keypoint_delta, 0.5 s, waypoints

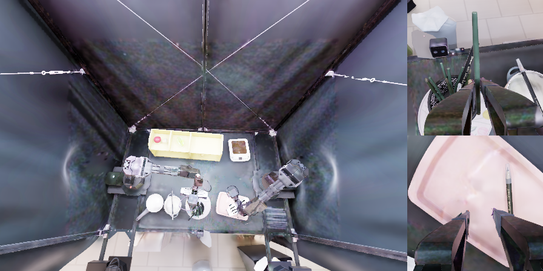R 212 1171 61, -16 97 18, 89 6 46, 22. L -51 1040 47, -17 66 -73, -99 -9 14, 5. Camera 1248, 2 90 44, 100 -2 0

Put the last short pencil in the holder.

R539527483484490530489487540 L529518508496469477487467476
